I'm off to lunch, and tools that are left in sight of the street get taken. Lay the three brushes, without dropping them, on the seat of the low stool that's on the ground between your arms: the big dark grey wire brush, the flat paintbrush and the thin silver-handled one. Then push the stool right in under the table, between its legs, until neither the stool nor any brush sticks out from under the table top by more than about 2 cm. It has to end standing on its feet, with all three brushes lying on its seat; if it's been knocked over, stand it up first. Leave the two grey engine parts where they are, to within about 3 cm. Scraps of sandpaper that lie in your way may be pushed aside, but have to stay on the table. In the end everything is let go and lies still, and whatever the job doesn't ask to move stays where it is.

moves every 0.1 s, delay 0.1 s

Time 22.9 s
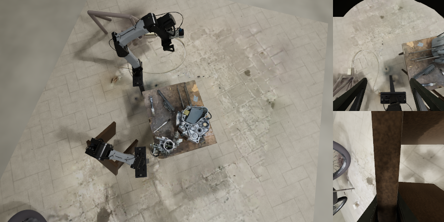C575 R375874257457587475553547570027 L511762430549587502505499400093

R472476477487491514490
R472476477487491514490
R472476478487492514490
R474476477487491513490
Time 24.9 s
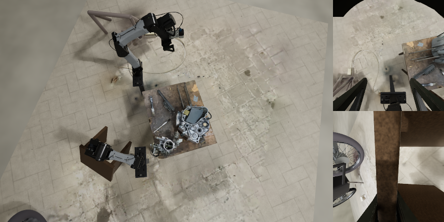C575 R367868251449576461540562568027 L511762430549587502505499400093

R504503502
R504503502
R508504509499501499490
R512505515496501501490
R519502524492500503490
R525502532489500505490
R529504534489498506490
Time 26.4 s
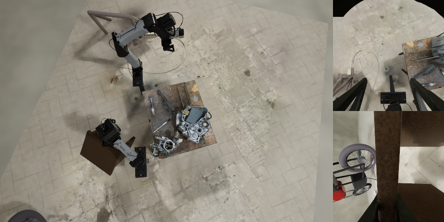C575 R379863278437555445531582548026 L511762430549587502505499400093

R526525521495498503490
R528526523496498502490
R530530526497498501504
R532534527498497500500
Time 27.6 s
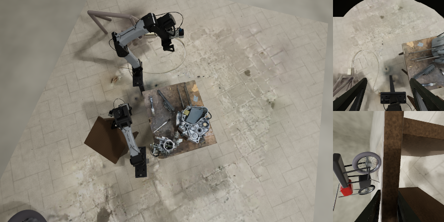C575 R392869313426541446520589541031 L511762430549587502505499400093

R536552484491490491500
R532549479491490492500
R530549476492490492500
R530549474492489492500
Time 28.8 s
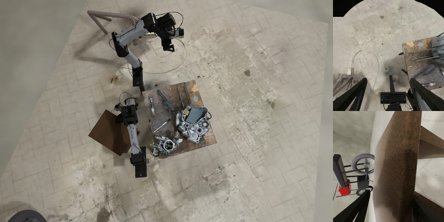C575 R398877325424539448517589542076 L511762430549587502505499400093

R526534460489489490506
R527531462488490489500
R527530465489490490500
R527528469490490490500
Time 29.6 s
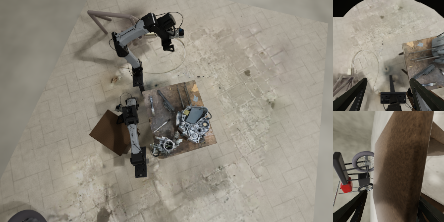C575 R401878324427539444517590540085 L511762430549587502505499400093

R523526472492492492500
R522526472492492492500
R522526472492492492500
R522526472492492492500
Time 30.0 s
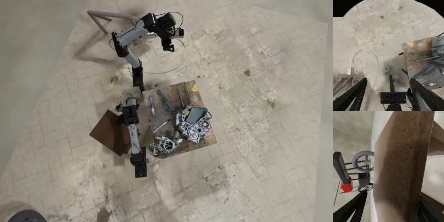C575 R401878324427539444517590540085 L511762430549587502505499400093

R520525473492492492500
R517525476495492492500
R513519482497493493500
R509511490500494495500
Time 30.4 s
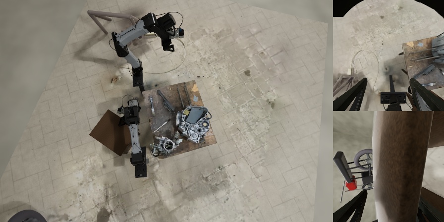C575 R405882319429537439519592534085 L511762430549587502505499400093

R506506494500496497500
R504504495500497498500
R502503497
R501502498
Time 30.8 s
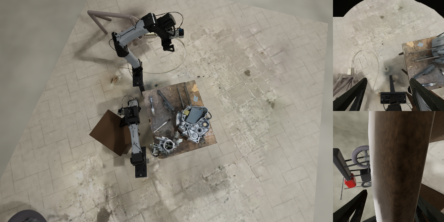C575 R407883317434540437520591535085 L511762430549587502505499400093

hold
hold
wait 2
R501498512504501498500
R503498524508501495500
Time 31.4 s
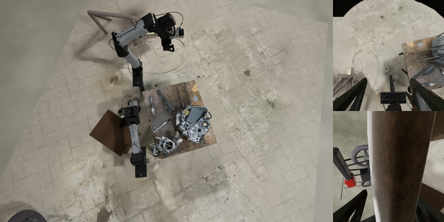C575 R407884317434540436521591536085 L511762430549587502505499400093

R505489536512500492500
R507479546515499490500
R506474545514499491500
R504467543519496492500
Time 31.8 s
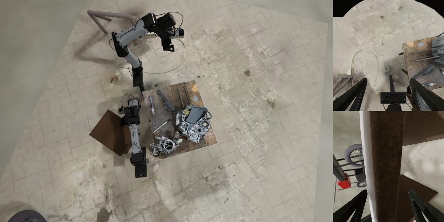C575 R409886322438549439526587543085 L511762430549587502505499400093

R502464538522492491500
R500463530522489490500
R499465523521488489500
R494468511520486488489
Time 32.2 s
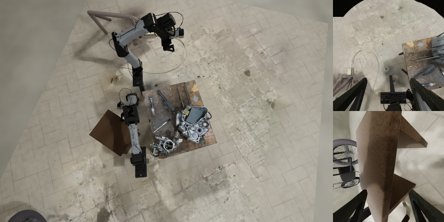C575 R411880333446565447528573562085 L511762430549587502505499400093

R490469503520485488489
R486465490519483489482
R483461481518482490487
R483463473515484492482
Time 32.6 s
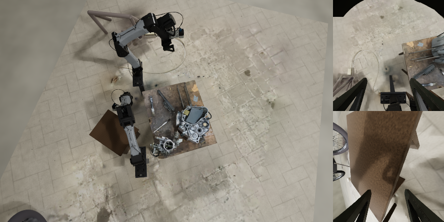C575 R408874331463580453522557579066 L511762430549587502505499400093

R483467470512485494488
R485471468510487495494
R489478480507491497500
R488480479507492498487
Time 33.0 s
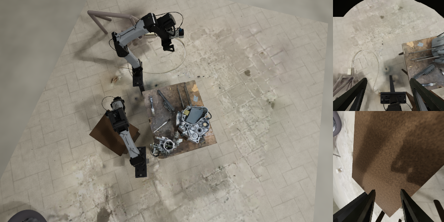C575 R404868319476586456511548587052 L511762430549587502505499400093

R487481475507492499487
R484479466507490498494
R484480477506492499500
R484482477507493500488
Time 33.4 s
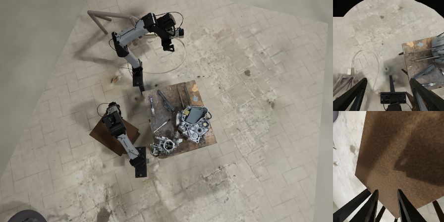C575 R401866308483588457502544590040 L511762430549587502505499400093

R485486474507493500488
R483485464506491499493
R484485475505493500500
R483487476506494500487
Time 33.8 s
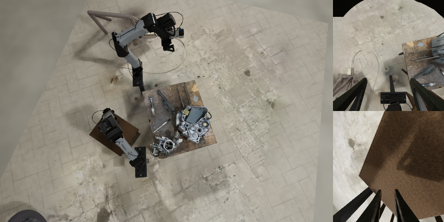C575 R397865297488590458493541591028 L511762430549587502505499400093

R481490474507493501488
R479491466507491501494
R482490474506494501500
R483491475506495501491
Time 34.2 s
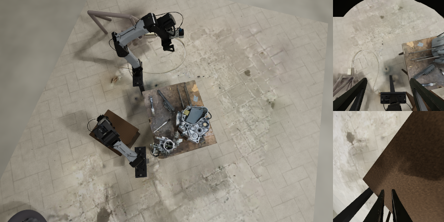C575 R393866287493592461483537591017 L511762430549587502505499400093

R481493474507494501491
R478494466508492502500
R482492474506494502500
R485493475506495502494
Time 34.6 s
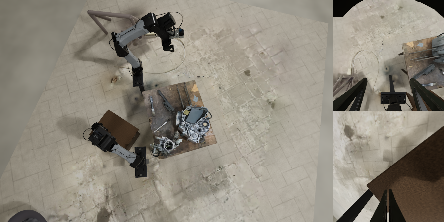C575 R388868277497594465473533591006 L511762430549587502505499400093

R483496473508494503494
R481497465509492503500
R485495472506494502500
R489497475508494502500
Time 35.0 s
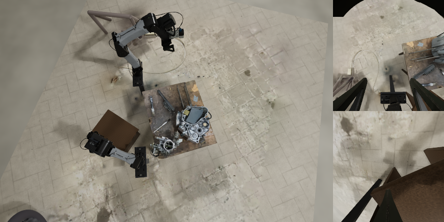C575 R384870266499595470463527589000 L511762430549587502505499400093

R492501473511492504500
R495502471511491503500
R506506479514490502500
R511509491517491502500
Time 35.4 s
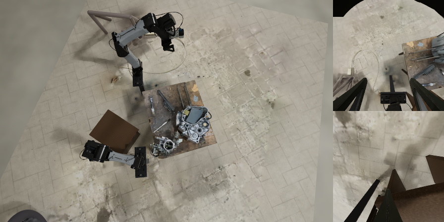C575 R383874257500598479452519586000 L511762430549587502505499400093

R512505497515494501500
R509507502511496500500
R505510506509499501500
R506513505507499500500
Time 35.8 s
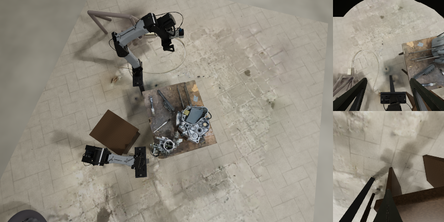C575 R386878255499600491445507583000 L511762430549587502505499400093

R512514502505498497500
R510511500504498498500
R506508500504498499500
R505506499504498499500
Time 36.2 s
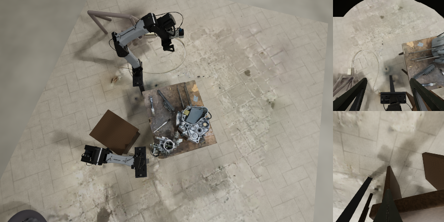C575 R389883257500600496444504583000 L511762430549587502505499400093

R505506499503498499500
R505507499503498500500
R505506500503498499500
R505503499503498499500
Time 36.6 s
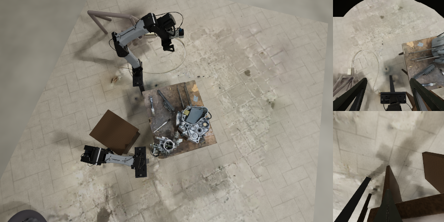C575 R390886257501600498443502582000 L511762430549587502505499400093

R502501498
R500499498
R500499498
R501499498
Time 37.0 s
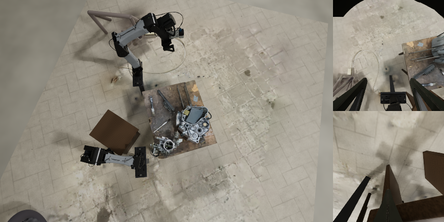C575 R391886257501600499443501582000 L511762430549587502505499400093

R500499498
R500499498
hold
hold
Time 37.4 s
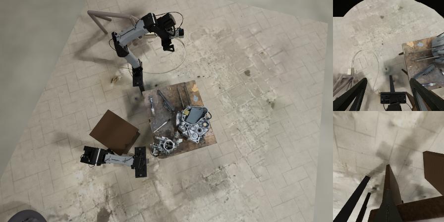C575 R391886257502600500442501581000 L511762430549587502505499400093

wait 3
R502499505500503500500
R505499510500505500500
R510499517500509501500
R513498523500512501500
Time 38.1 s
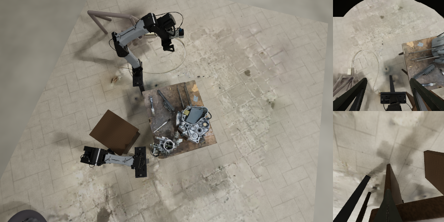C575 R392887257502600501443501582000 L511762430549587502505499400093

R521498527500515501500
R528498530501517499500
R534498534503518497500
R535499534504518497500
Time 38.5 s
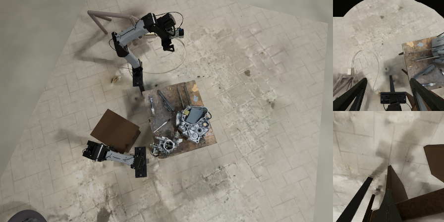C575 R397886262499600495454503589000 L511762430549587502505499400093

R531499534505518497500
R529498533505518497500
R526498533505517497500
R525498534505517497500
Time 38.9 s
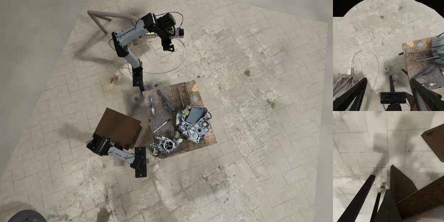C575 R406886269499600494470505595000 L511762430549587502505499400093

R522498535505517498500
R521498536506517498500
R519498535506516498500
R516498533506514498500
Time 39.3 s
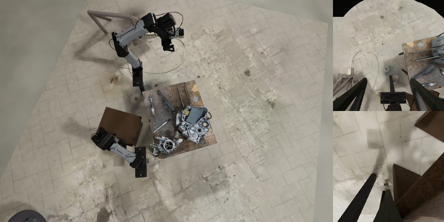C575 R413886275500600494488506599000 L511762430549587502505499400093

R513498531506512498500
R508498525506508499500
R506498524506507499500
R505498524506506499500
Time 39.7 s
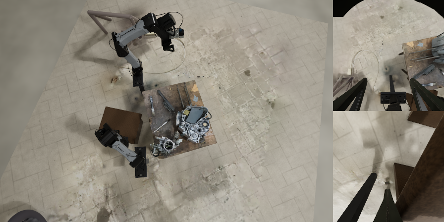C575 R417886279500600494499506600000 L511762430549587502505499400093

R506498525506507499500
R505498526506507499500
R505498527506507499500
R504498527506507499500
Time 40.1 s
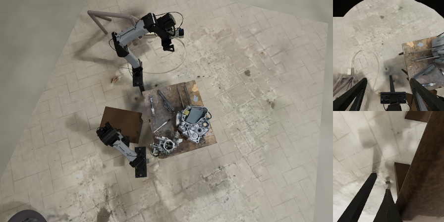C575 R418886281500600494504506600000 L511762430549587502505499400093

R502498526506505499500
R500498525506504499500
R498498523506503499500
R498498523506502500500
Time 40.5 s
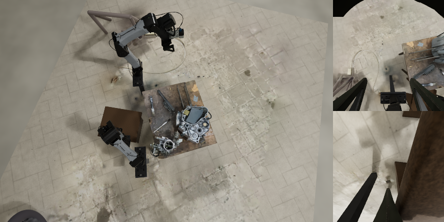C575 R420886282500600493507507600000 L511762430549587502505499400093

R497498523507502500500
R497498522507502500500
R497498522506502500500
R497498522506502500500
R497498522507502500500
R496492512506502500500 L499503496500502501500
R495485502506502500500 L499506492501503502500
R495473495506504500500 L497511487501505503500
R494464487505505501500 L496514485502506504500
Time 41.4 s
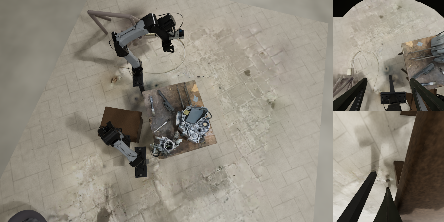C575 R420884282502600496508504600000 L511763428548587500502499400093

R494465487503506501500 L495512487502506504500
R502465499503514501500 L495512486503506503500
R509465511503521501500 L494515483503507504500
R507474513504518501500 L495511488503505502500
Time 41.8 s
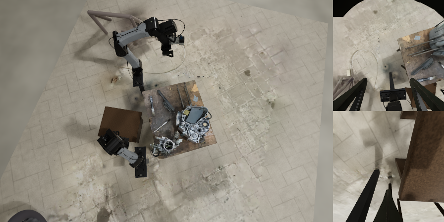C575 R421873277503600498514502599000 L510768422543590497494499400093

R509478517504521501500 L496511489503505502500
R516478516502523500500 L495513486503506503500
R520475521503527501514 L494517482504508504500
R518474524505528501505 L494518481504509504500
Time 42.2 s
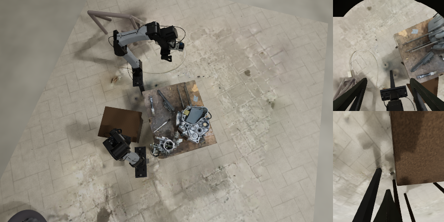C575 R425865281503600499534500594002 L509773416539592495484501401093

R519475523505528501500 L494518482504508504495
R519474524505528501500 L494517482503508504495
R518473527506528501509 L494517482503508504493
R517471530507528502509 L494518481503508504500
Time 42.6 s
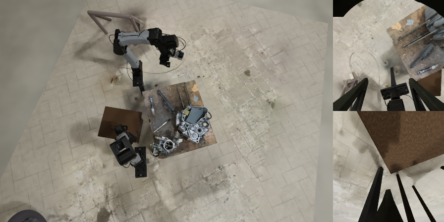C575 R433858284504600499559498581003 L507779408532594493472502404087

R517470532507528502510 L495519481504508504494
R519470531507529501505 L495520481504507504500
R520469531508528501508 L495521482504507505493
R521469530508528501506 L495522482504507506495
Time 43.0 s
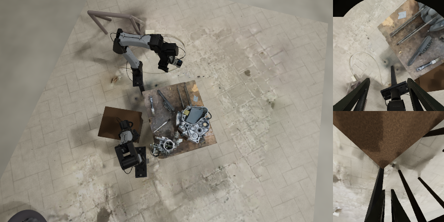C575 R440850290505600500580496560015 L504784401527596492461503408080

R523468530508528501507 L495524482504507506493
R524468530508528500505 L495524481504507506495
R525469529508528500508 L494525481504508506494
R526469529508529500506 L494525481504508505500
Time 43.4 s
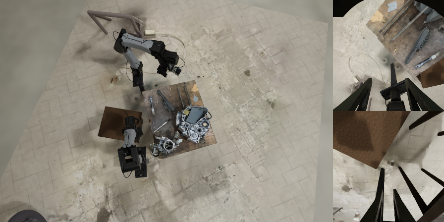C575 R447842295506600502593494535024 L502791393521597492450503413071

R528469528508529500507 L494525481504508505493
R529470527508529500505 L493525481504508506495
R531471526508529499508 L493525481504508506493
R532471524508529499506 L493526480505508506495
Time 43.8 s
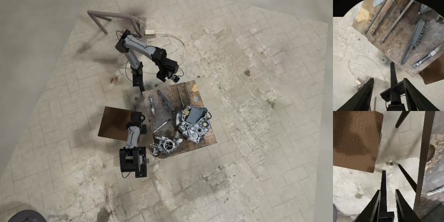C575 R456835301507600503600493507033 L500798386515599492440503420063

R533473522508528499506 L492526480505508505495
R534475520507528499500 L492526480504508505500
R535477517507529500500 L492526481504508505500
R536479515506529500500 L492526481505508506500
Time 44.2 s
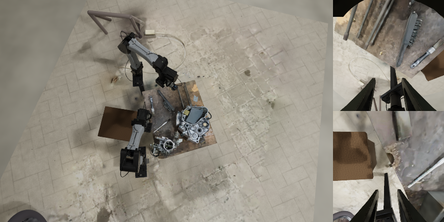C575 R465829306508599507597493478040 L498805378509599494431502427057

R536483511505529500500 L491527481505508506500
R536484509505528500500 L491528481504508505500
R535486506505527500500 L492527483503508505500
R533488505505525500500 L492525486503506504500
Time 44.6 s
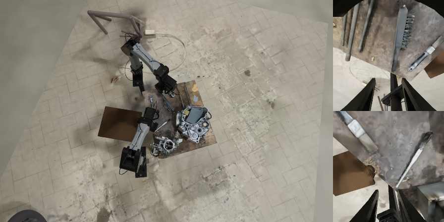C575 R475825308510599508587495452040 L495813370504600497424501435057

R527490505505521500500 L493522490503505504500
R523494504504517500500 L493519494503504503500
R519496504504514500500 L495517497502503503500
R518497506504512500500 L496515498502502502500
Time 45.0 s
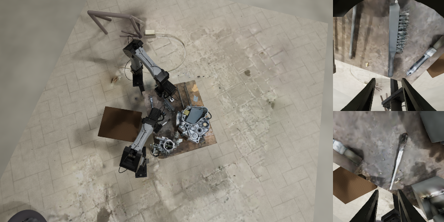C575 R482825307511599508576497435040 L494818367501600499421500439057

R516498506504510500500 L496514499502502502500
R515499505503509500500 L495513499502502502500
R514499505503508500500 L496513500502502502500
R514500504503508501500 L496514500502502502500
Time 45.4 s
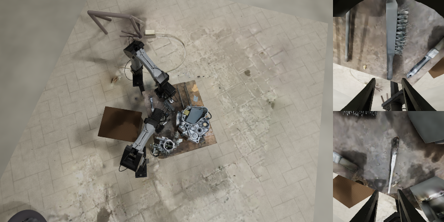C575 R486826307512599509571498429040 L494821366501600499420500440057

R512499503503507501500 L496512500502502502500
R509498503502506501500 L496510501502501502500
R507497503502504500500 L497507501
R506497504502503500500 L497507501
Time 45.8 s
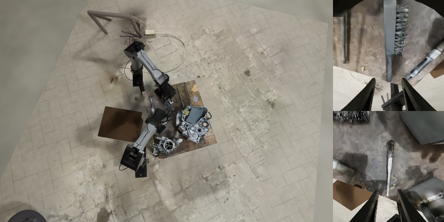C575 R488826307513599509567498426040 L493822365500600500420500440057

R506497504502503500500 L497507501
R506497503502503500500 L497507501
R505497504502502500500 L498505502
R504496504 L499502501
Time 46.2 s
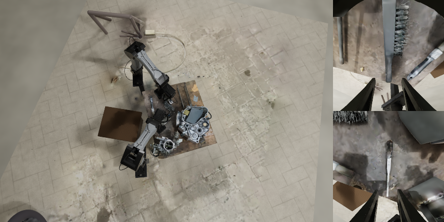C575 R488826307513599509566498425040 L493824366500600501419500441057

R503496504
R502497503
R501499501
hold
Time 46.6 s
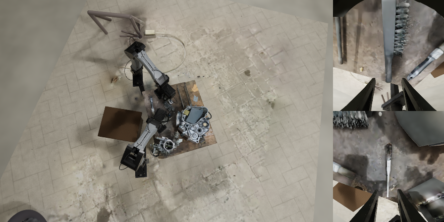C575 R489826308513599510565499424040 L493824366499600501419500441057

hold
R501510503500501500500 L500510500
R503518505 L501518500
R501522501 L499519502
R498522495497501502500 L498517503
R496522491496501502500 L500514502
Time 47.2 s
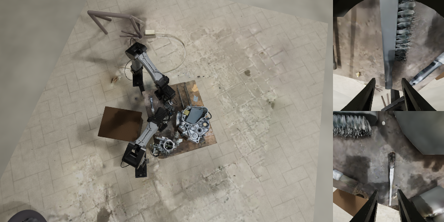C575 R491829312515598514565501424040 L493829365499600501419500441057

R495522489496501502500 L500512501
R495521488495500502500 L500510501
R495517488496500502500 L500507501
R495516488496500502500 L500506501
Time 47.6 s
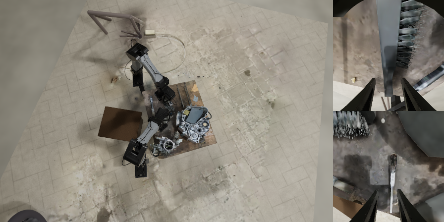C575 R492832313515598514565501424040 L493834366499600501419500441057

R495516488496500502500 L500506501
R494517488496500502500 L500506501
R494517488495500502500 L500506501
R494515487495500502460 L500505501500500500460
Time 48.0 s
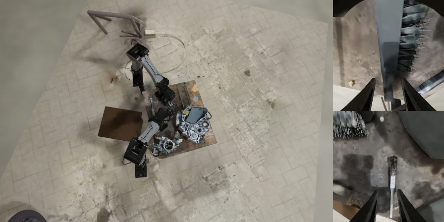C575 R492834313515598514564501423040 L493836366499600501419500441057

R494513488496500502460 L500503501500500500460
R494511488496500502484 L500501501500500500465
R494511488496500502493 L500501501500500501480
R494511488496500502493 L500501501500500500481
